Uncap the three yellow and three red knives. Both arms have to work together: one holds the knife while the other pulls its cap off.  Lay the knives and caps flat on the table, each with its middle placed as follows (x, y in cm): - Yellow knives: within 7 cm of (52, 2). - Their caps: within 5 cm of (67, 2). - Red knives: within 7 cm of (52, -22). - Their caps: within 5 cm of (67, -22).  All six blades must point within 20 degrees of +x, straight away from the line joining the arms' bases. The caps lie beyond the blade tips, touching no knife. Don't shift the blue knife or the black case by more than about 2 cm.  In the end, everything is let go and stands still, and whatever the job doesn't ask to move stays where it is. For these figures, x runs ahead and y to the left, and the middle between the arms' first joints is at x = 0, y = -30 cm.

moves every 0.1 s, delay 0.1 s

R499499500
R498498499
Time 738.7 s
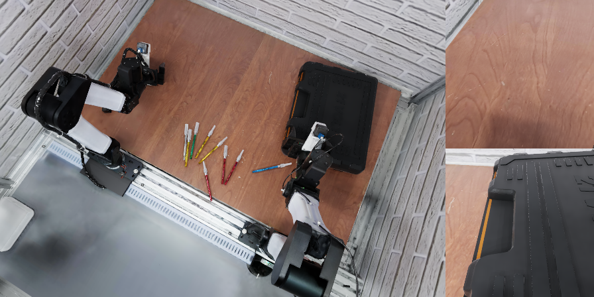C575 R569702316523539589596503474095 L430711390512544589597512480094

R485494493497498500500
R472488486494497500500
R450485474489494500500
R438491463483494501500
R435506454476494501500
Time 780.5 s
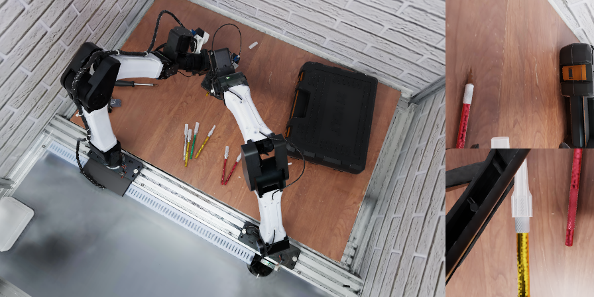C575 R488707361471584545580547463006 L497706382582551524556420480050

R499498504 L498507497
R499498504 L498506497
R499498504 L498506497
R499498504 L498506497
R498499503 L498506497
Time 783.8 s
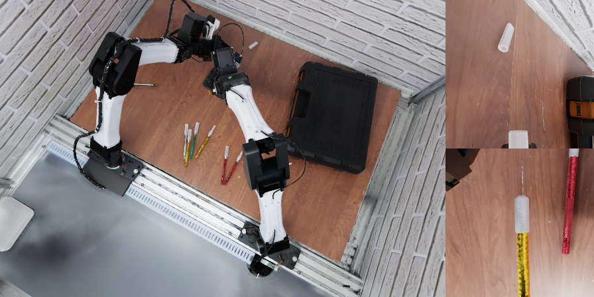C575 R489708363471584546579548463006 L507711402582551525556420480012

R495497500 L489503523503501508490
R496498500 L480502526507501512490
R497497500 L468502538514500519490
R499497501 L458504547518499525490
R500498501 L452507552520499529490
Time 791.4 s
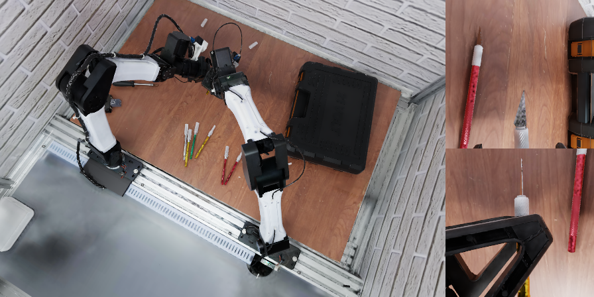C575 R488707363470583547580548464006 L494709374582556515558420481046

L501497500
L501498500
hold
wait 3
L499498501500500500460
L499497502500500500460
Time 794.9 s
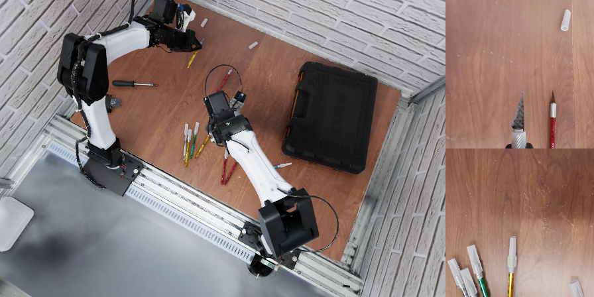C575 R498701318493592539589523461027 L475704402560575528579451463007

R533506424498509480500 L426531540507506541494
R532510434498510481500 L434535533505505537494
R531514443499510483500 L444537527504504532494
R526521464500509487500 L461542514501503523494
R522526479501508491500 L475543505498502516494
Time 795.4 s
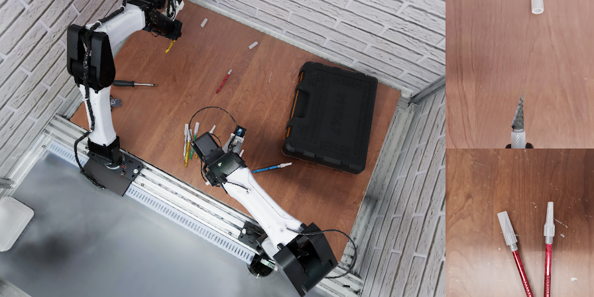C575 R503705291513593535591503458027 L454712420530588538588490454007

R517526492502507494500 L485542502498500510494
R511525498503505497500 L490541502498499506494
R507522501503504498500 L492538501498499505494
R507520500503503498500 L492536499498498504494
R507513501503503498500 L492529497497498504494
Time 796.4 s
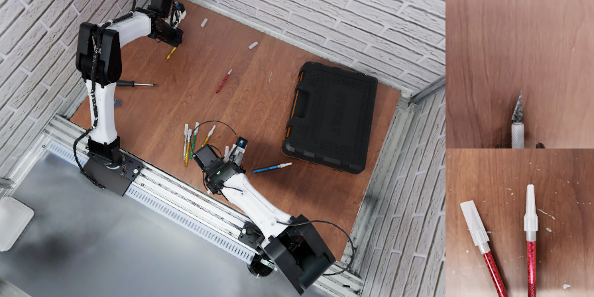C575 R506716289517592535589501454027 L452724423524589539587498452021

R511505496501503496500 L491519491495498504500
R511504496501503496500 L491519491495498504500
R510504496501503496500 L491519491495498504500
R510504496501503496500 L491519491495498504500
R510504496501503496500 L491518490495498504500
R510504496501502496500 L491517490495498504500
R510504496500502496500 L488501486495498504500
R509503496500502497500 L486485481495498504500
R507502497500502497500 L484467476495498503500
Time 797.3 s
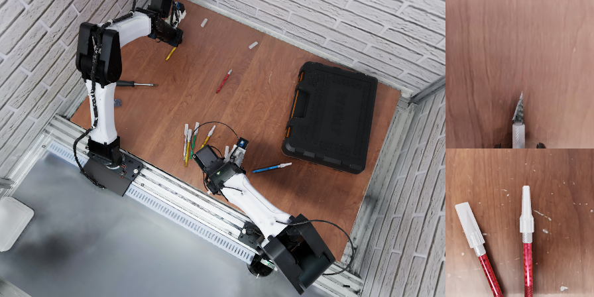C575 R506716288518592535589500454027 L452724423523589539588498452022

R507502497500502497500 L482449475497498503500
R507502497500502497500 L484454479498498503500
R507502497501502497500 L485471482497498503500
R507502497501501497500 L487492486495498503500
R506502497 L488503489494498504500
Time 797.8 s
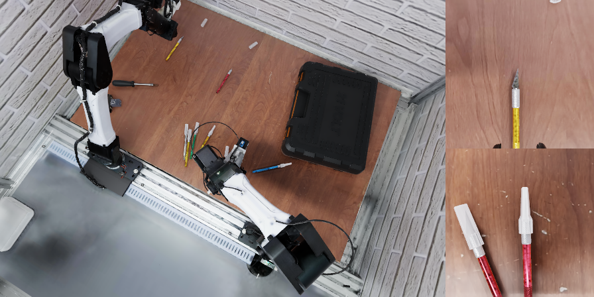C575 R507716288519592535588500453027 L450709418523589540587499451022

R505502497 L489503492496498503500
R505501497 L490501494497498503500
R504501497 L491501495497498502500
R504502497 L491501495497498502500
R504501497 L491501496498498502500
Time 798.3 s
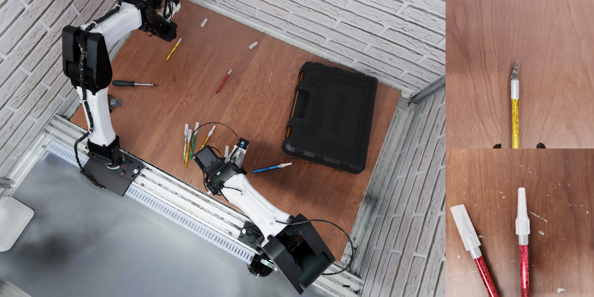C575 R507716288520591535588499453027 L449709417522590537587498451022

R505501497 L491501496498498502500
R505501497 L491501496498498502500
R505501497 L491501496498498502500
R505501497 L491501496498497502500
R505501497 L491501496498497502500
R504501498 L492500496498498502500
L494500496498498502500
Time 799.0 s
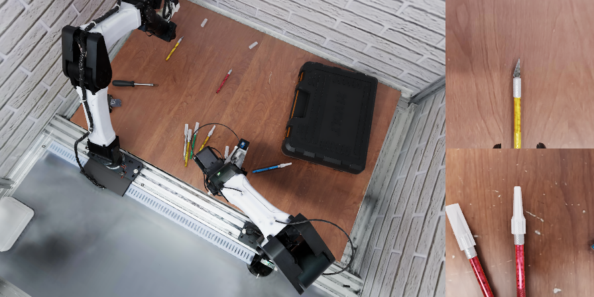C575 R508717288521591535588498453027 L448709417522590537587498452022

L494500496498498502500
R500498500 L494500497
R500498500 L494500497
L495499498
R499498500 L495499498
R499498501 L495499498
L495499498
L495499498
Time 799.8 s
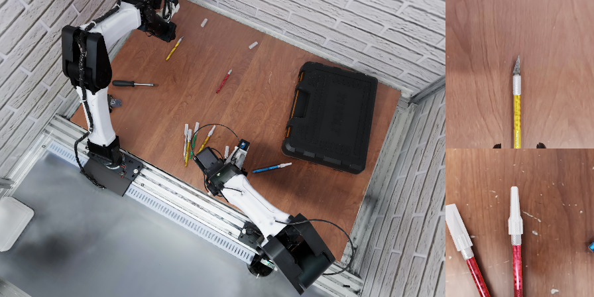C575 R508717288522591535588497453027 L448709416522591536587498452022

L495500498
L496500499
L497499500
L498499500
L498499500
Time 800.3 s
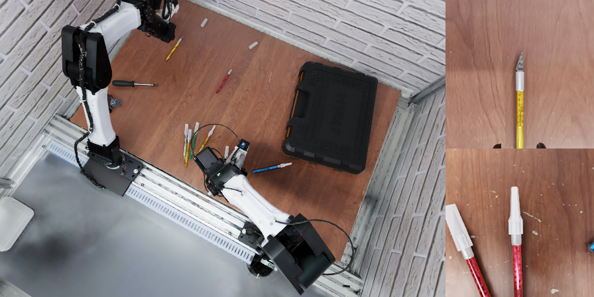C575 R508717288521591535588498453027 L447710416520591535588499452022

hold
L499498500
R500501500
R499503500
R499510500
R499516500 L499498500
R499522499
R499525499
R498524500
R498522501
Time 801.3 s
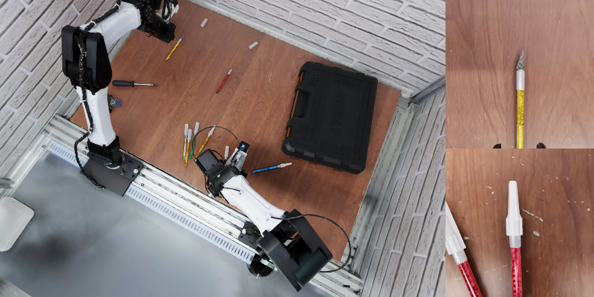C575 R508722287521591535588498452027 L447710416520591535588499452022

R497519501
R498518500
R499515500
R499512499
R500509499
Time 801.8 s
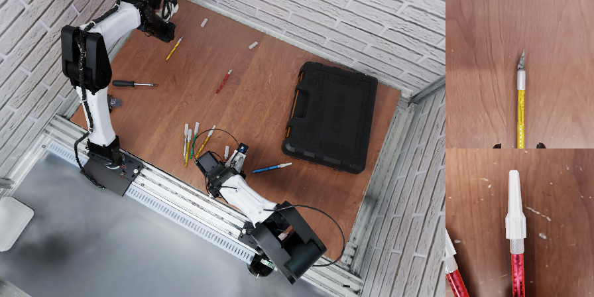C575 R508727288521591536588499452027 L447709416520591536588499453022

R500507499
R501507498
R502507497
R502507497
R502507497
R502507497
R502507497
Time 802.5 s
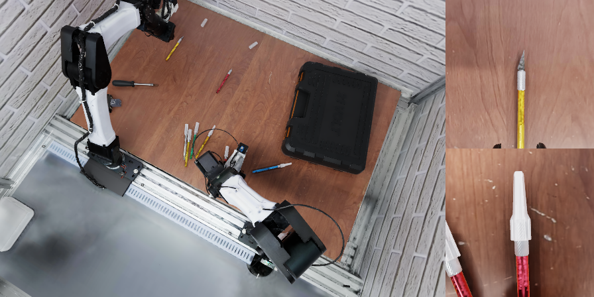C575 R508727288520591537588500452027 L447709416520591536588499453022

R502506497
R501505497
R501505497
R501505497
R502503499498500500490
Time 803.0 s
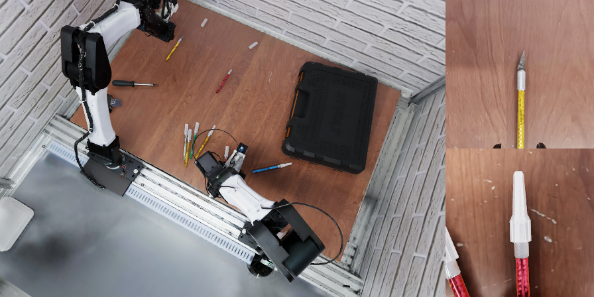C575 R508728288521590537588499452027 L447709416520591536588499453022

R502500500499500500490
R502500500499500500491
hold
hold
hold
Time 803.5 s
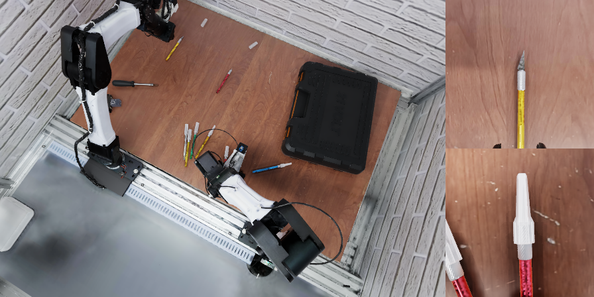C575 R507728289520590538588500452015 L447709416520591536588499453022

hold
hold
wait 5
R500500499499500500495
R500500499499500500495
hold
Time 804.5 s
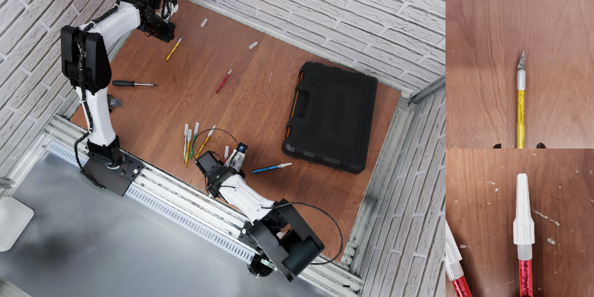C575 R507728289520590538588500453012 L447709416520591536588499453022

hold
hold
hold
hold
hold
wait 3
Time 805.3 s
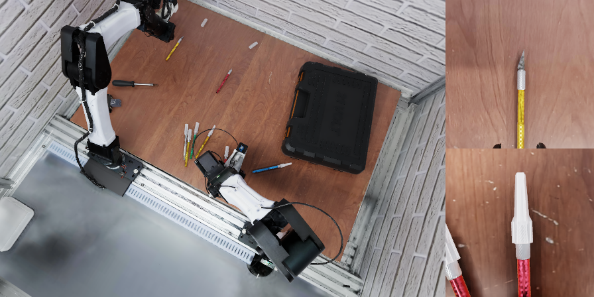C575 R508728288521591537588499453010 L447709416520591536588499453022

hold
hold
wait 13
R499500500501500500490
R500500500501500500490
R500500501501501500494
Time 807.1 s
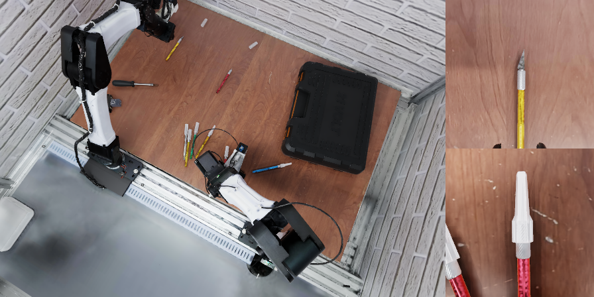C575 R508728288521591537588499453006 L447709416520591536588499453022

R501500501501501500494
R501500501501501500494
R501496501
R501492501
R500475501
R500458502 L501500499
R499449515503501503494 L512497492498500494528
R501450524504501504494 L522494485496500488528
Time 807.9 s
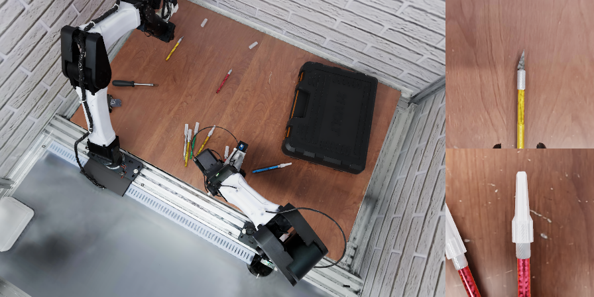C575 R507721289520591536588499453006 L447709416520591535588499453028

R504465542504500506494 L541486474492499479516
R505476556504499507494 L557478466490499472500
R502483570505497510494 L570472460489499466500
R495486578507495511494 L576472455487499463500
R491484582509494513494 L576472455486499462500
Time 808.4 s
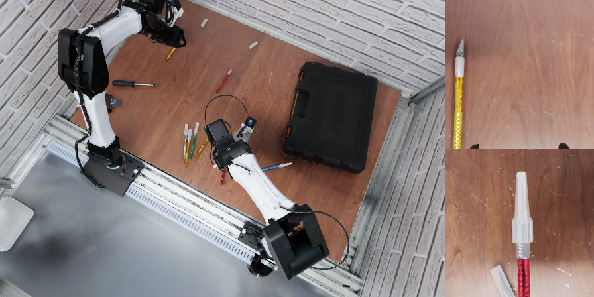C575 R510710308514592538585508448006 L459706405540588527587474457050

R489482585511494514494 L575472457486498461500
R490480586511495514494 L575469458486499461500
R491480586511495514494 L576466459487499460500
R491480585511495514494 L574466465488499462500
R492481583511496514494 L571466469490499464500
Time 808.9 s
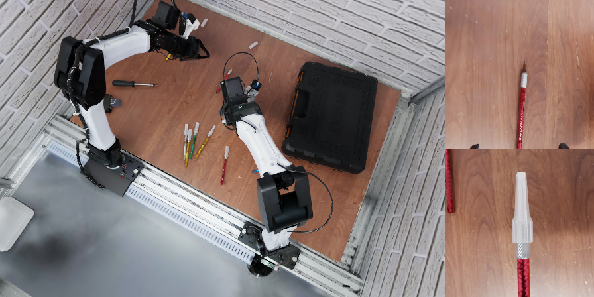C575 R509706340499589545583526450006 L483702387571569514569435470050

R493482575510496513494 L563474482494499472500
R493484566509496512494 L555482491497500479500
R494488547506497509494 L549491501500500486500
R495491532505497506494 L544506503499501492500
R496494517503497503494 L542512504499501495500
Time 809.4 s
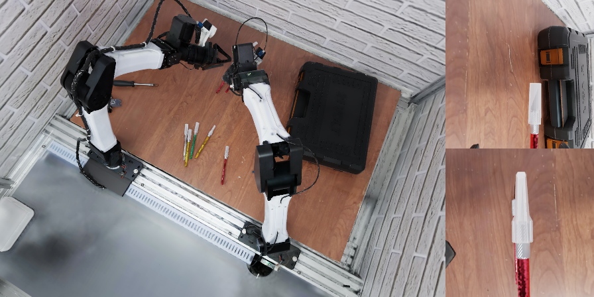C575 R508702366485584553578543455006 L503698380586550511551417477050

R497495510503498502494 L541510505501501496500
R498495507503499501494 L535506506502500496500
R500495507503499501494 L531505506503500497500
R500495508504499500494 L522503505502500497500
R500494509504499500494 L517502504502500497500
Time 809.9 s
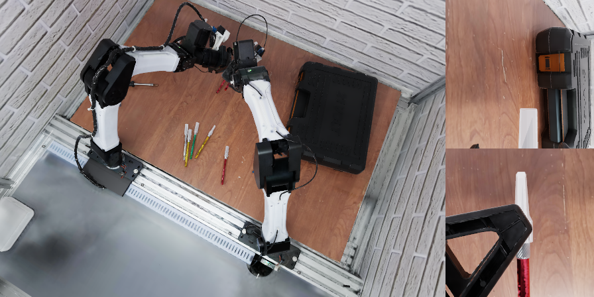C575 R507702367483584552578544455006 L513703380587549510549416478050

R500494509504500500494 L513500502502501498500
R500494509504500500494 L512500501502501498500
R500494509504500500494 L512500500502502498500
R500494509504500500494 L511501500
R500494509505500500494 L511501500
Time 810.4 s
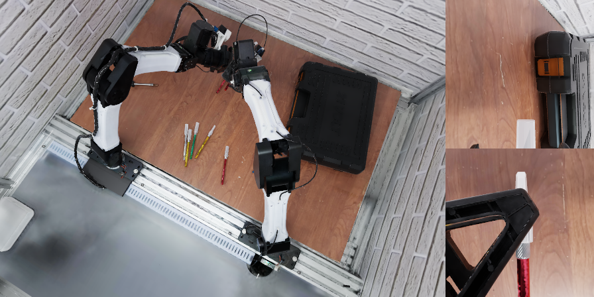C575 R507702367483584551578544455006 L514703381587548511549416478050

R500495509505500500494 L511501500
R500495509504500500494 L511501500
R500495509504500500494 L511501500
R500495509505499500494 L509500499
R500495509505500500494 L506499498
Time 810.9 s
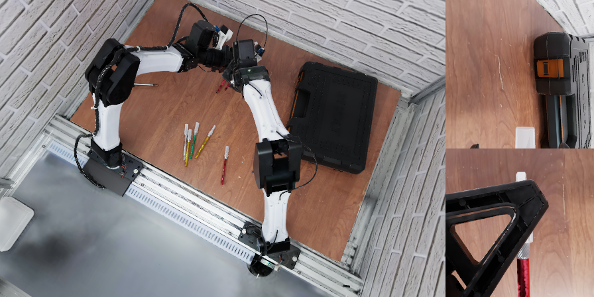C575 R507702367483584551578544455006 L516703381587547510548416477050

R500494509505500500494 L503498499
R500495509505500500494 L502498500
R500495509505500500494 L501498500
R500494509505500500494
R500495509505500500494
R500495509505500500494
R500494509505500500494
R500495509505500500494
R500495509505500500494
R500495509505500500494
R500494509505500500494
R500494509505500500494
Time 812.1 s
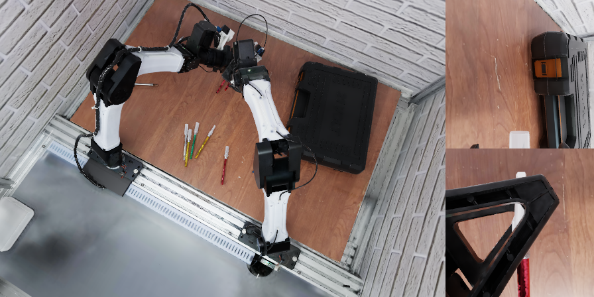C575 R507702367483584552578544455006 L517703381588547510548415476050

R500495508504500500494
R500496508504500500494
R500496507504500500494
R501498504502500500494 L500499501500500500460
R502501500499500500494 L499498502500500500460
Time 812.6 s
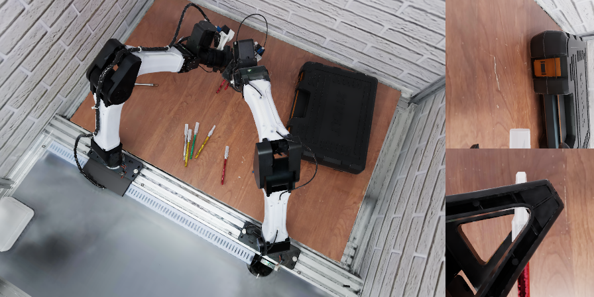C575 R507702368482583552578544456006 L517703381588546510547415476041

L499498502500500500468
L498498501500500500488
R502501501 L498498502500499501489
R502501501 L498499502500499501489
R501501501 L498499502
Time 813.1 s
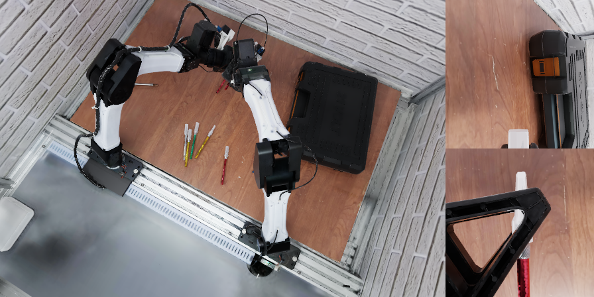C575 R507702368482584552578544455006 L517703381588546509547415476012

L498499502
R500501500 L500499506
R499501498 L502499511
R497501494 L509500523
R494501488 L513501535
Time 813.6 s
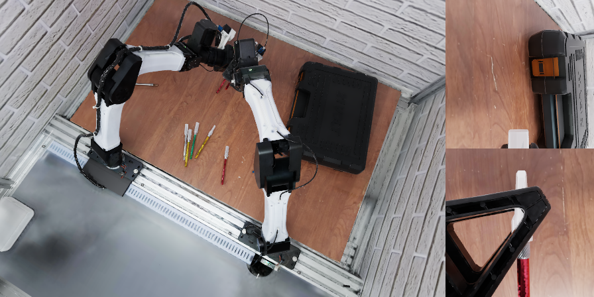C575 R509701368483584552578544455006 L519702381588546508547415476012

R491502483 L517502543
R487499478 L516500547
R487490484 L511499543
R490480492505500502494 L506506535498499503490
R494476501507501502494 L497515521499501506490
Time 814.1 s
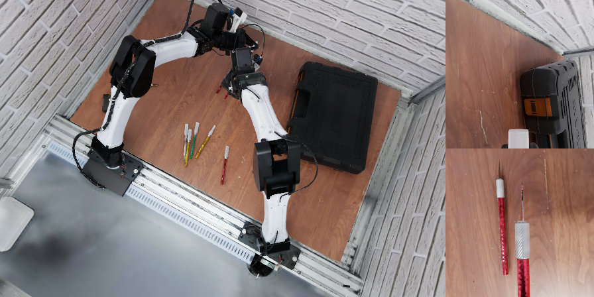C575 R507708362484587546579540453006 L529699398590543511544415472012

R497478504507501501494 L492519512501502508490
R501490513505501497494 L483518511509504512490
R505500521504501494494 L479515515516507515490
R510514531502500489494 L475515521523508518490
R514532534499500485494 L472517524527508520490
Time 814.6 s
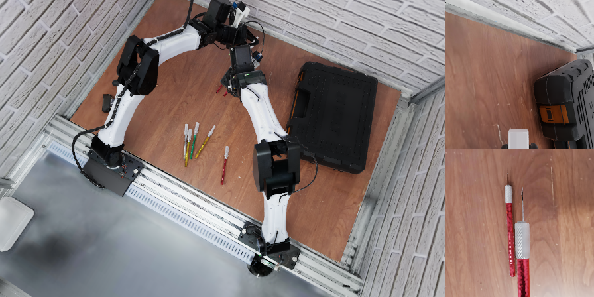C575 R507706365485586549579540454006 L529701403587548511548422460012

R514543525497499486494 L472521521525508520490
R513544517497499488494 L474523518522507519490
R510535510499500491494 L480521513514504515490
R507525511502500494494 L483518509508502511490
R505519512504500497494 L487514506504500508490
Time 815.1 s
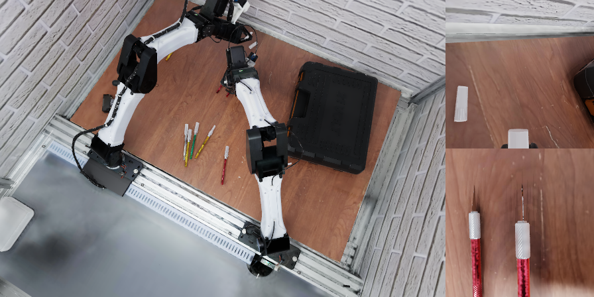C575 R509724371495590543584527453006 L523703409581557517553445435012

R504518513505500498494 L488511505501499506490
R504517511504501498494 L489510506500498505490
R504518507503501498494 L490509506499497504490
R503514505 L490509506499497504490
R504514502 L490509506499497504490
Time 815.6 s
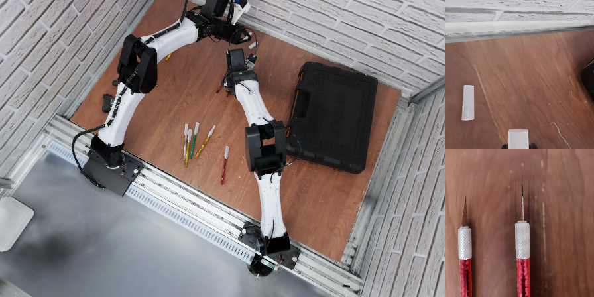C575 R509727374496589546585528455006 L523704409579558517553448432012

R504514500500500498521 L490509505499497504490
R504514499499500498521 L490509505499497503490
R505515497498501497517 L490509505499497503490
R506517493496501497500 L490509505498497503490
R506517493496501497500 L490509505498497503490
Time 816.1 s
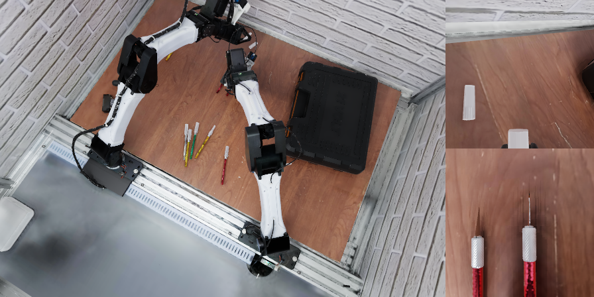C575 R509727376495587549585530456026 L523704410579558518553449432012

R506517493496501497500 L490509505498497503490
R506517493496501497500 L490509505498497503490
R506517493496501497500 L490509505499497503490
R506513493497501497500 L492510504500497504490
R505509493497501496500 L495510502501498505490
R504490493499502496500 L500513498507498509490
R503473492501503495500 L504516495513497512490
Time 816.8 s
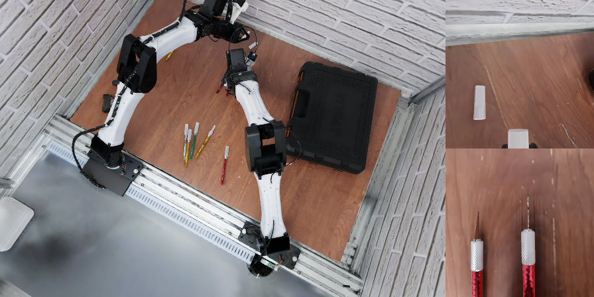C575 R509727377496586550585530456026 L521705412578560521556451433012

R502461491503503495500 L507520494520496517490
R501449492505503495500 L514518490526497519490
R496447483506500497500 L517509493529498518490
R490446475507497498500 L515503500531497516490
R486449456507494498500 L509506508525496512490
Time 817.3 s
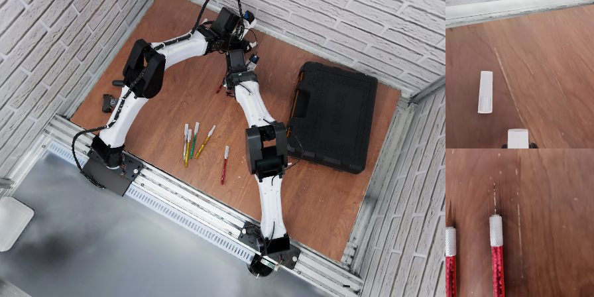C575 R513725370505589545585520452026 L525716407564569535564479426012

R482449449508491498500 L505512513519495508490
R481450443509490497500 L503519513512496505490
R480451445510489498500 L503529510507497503490
R480454444509489498500 L502528508504498502490
R482457443508489498500 L505520506503499500490
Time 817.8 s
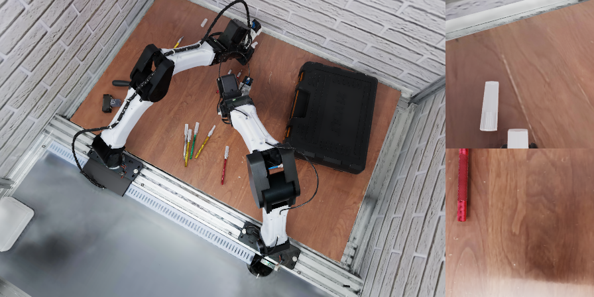C575 R509718341506592540591511461026 L527724409557567548566497425012

R482461442507489498500 L506506506503499499490
R483464439506490498500 L504502504
R485467436505490497511 L502502502502499500515
R486470432503491497511 L501502501502499500515
R488472431502492497506 L501502501502499500513
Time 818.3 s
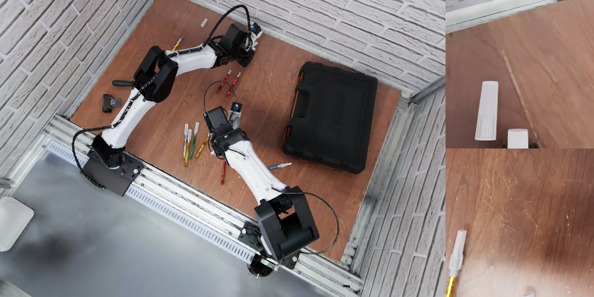C575 R503711312506592540597504477034 L528727411557566549567498425019

R489475429502493498500 L501503500
R493482437501495498500 L500503500
R495488445501497498500 L500503499
R499500467 L496489495
R500509482502503501500 L492474492
